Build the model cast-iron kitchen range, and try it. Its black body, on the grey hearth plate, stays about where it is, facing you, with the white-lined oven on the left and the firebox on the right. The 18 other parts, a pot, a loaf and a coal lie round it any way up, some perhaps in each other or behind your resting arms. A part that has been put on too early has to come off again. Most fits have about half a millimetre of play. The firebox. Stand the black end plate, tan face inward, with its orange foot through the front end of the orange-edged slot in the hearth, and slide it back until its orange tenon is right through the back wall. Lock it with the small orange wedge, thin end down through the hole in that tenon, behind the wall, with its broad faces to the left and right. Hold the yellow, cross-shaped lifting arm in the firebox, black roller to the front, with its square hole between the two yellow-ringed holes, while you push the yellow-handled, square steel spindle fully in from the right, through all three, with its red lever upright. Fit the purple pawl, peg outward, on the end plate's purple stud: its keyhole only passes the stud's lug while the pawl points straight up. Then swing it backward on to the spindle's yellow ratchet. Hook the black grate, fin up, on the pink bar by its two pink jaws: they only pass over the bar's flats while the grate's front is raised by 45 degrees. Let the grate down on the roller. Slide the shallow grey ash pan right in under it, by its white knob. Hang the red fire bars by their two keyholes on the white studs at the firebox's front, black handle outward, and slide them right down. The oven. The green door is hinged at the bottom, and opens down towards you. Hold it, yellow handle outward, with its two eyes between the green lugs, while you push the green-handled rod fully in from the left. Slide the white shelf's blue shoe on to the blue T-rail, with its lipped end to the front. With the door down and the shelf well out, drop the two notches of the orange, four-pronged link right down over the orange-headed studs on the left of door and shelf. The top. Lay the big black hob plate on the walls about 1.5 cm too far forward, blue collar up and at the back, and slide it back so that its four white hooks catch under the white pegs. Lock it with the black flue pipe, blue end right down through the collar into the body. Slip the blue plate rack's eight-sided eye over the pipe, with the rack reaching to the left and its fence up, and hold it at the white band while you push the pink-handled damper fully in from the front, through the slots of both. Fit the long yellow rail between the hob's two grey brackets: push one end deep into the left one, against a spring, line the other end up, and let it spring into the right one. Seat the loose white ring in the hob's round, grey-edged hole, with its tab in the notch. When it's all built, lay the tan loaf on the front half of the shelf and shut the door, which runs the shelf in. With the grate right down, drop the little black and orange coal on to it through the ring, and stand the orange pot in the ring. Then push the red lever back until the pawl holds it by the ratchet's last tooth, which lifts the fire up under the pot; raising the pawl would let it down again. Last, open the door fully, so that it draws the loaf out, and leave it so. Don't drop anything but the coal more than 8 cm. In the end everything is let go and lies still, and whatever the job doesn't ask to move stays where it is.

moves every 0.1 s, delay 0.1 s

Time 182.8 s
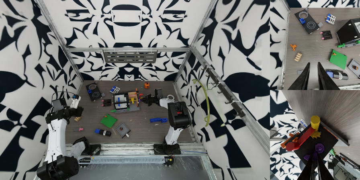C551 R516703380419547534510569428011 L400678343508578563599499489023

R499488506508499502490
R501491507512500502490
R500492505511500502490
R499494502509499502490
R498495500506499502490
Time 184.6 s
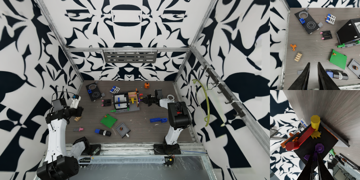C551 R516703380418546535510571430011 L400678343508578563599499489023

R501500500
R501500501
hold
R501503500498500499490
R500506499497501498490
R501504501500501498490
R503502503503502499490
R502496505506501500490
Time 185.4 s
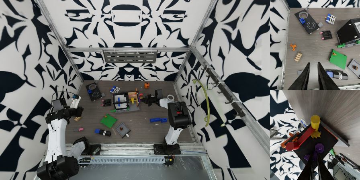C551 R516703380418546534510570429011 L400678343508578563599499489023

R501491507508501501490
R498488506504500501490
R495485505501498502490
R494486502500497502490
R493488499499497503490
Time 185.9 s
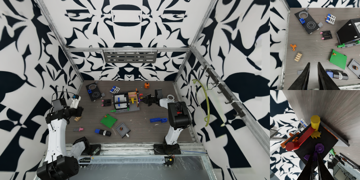C551 R516703380419547534510569429011 L400678343508578563599499489023

R493492495502496504490
R493496491504496505490
R494501489502496504490
R495505487499497503490
R498508490493498501490
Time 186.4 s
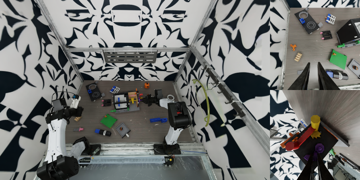C551 R515703380419547535510570430011 L399678343508578563599499489023

R500510491489499499490
R500510492488499499490
R499503496493499500490
R499497500499499501490
R499497500
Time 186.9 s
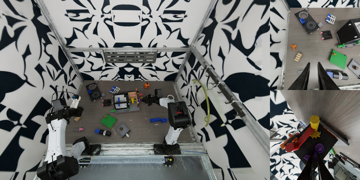C551 R515703380419548533511568427011 L399678343508578563599499489023

R499498500
R499499499
R499499499
R499499499
R499499499
R499499499
R499499499
R499498501501500501490
R500497503504501501490
R498498501503501501490
R495499499503500501490
R493499498
R500500500500500500490
hold
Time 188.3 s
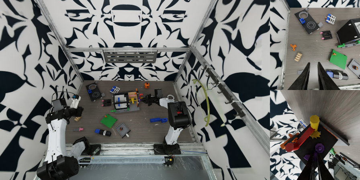C551 R515703380419548533510568427011 L399678343508578563599499489023

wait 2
R502500500
R505500499
R508500499501499500490
R510500500
R513500501501500501490
R514500502
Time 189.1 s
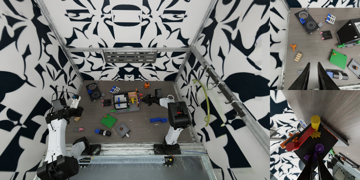C551 R516703380419548533512569429011 L399678343508578563599499489023

R516500502500502501490
R500500500500500500490
R500500500
R503500501
R503501501
R502502499495502500490
R501502498490503500490
R499501499491503500490
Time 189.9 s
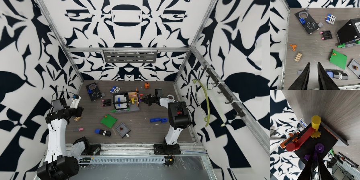C551 R516703380418548532512569429011 L399678343508578563599499489023

R500500500500500500490
R500500500500500500490
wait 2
R500502500498501500490
R499504501496502500490
R499501502499502500490
R499499503502502501490
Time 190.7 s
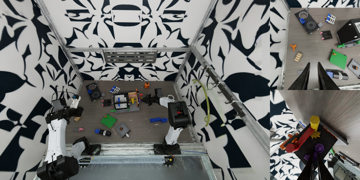C551 R516703380419549531512566426011 L399678343508578563599499489023

R499494505504501502490
R499490507506501503490
R497487505502500503490
R494485504498498504490
R493487500497497504490
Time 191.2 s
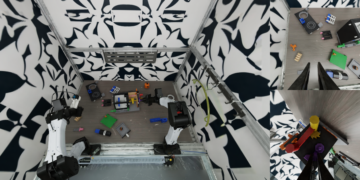C551 R516703380419549531511566426011 L399678343508578563599499489023

R492489497496497505490
R493493493499497505490
R493497489501497505490
R494502487499498504490
R495506486497498503490
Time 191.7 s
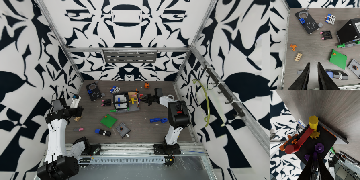C551 R516703380419550530511564424011 L399678343508578563599499489023

R498508489493499501490
R500510492489500499490
R500509493489501499490
R499503496493500500490
R498497499498500502490
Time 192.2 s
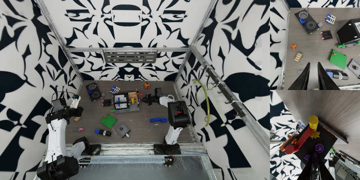C551 R516703380419550530511564424011 L399678343508578563599499489023

R498497499
R498497499
R498498499
R498498498497500502490
R498498498497500502490
R498498499
R498498499
R498498499
R497497501501500501490
R496497502503501501490
R495498500
R494499499
R500500500500500500490
hold
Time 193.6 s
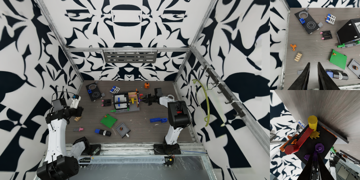C551 R516703380419550530510563423011 L399678343508578563599499489023

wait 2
R499502499
R499505499501501499490
R498507497498500499490
R498508495495500498490
R497509492494500499490
R496509489493499500490
R495506488497498502490
R493503487501497503490
R492499489503496504490
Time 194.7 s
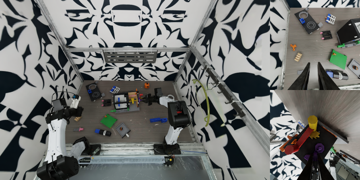C551 R516703380419550530510563423011 L399678343508578563599499489023

R492495490503496505490
R493491495500496504490
R494487500499497504490
R495486503500498503490
R496486506503498503490
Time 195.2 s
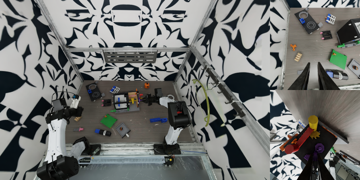C551 R516703379419550530510563423011 L399678343508578563599499489023

R497489507508499502490
R499492507512500502490
R498493504510500502490
R497494502508499502490
R496495500505499502490
